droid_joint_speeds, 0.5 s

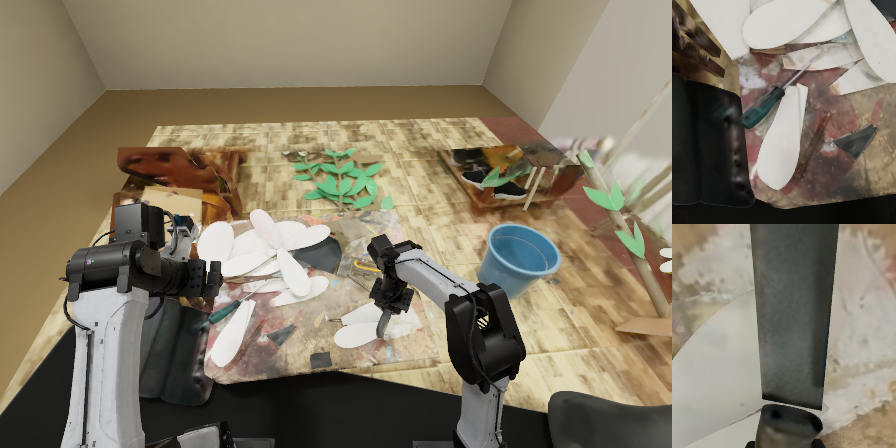R joints 22 113 84 -63 1 47, 335 -126 50, -2 -3 -100, -42 -91 4, 25. L joints 13 77 97 -84 6 10, 272 305 297, 45 0 -89, 2 -100 1, 95. Camera -48 12 838, 66 1 -75, 1 -100 0

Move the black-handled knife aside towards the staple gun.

[-0.05, -0.03, -0.04, 0.02, 0.02, -0.16, 0.85, 0.00, 0.00, 0.00, 0.00, 0.00, 0.00, 0.00]
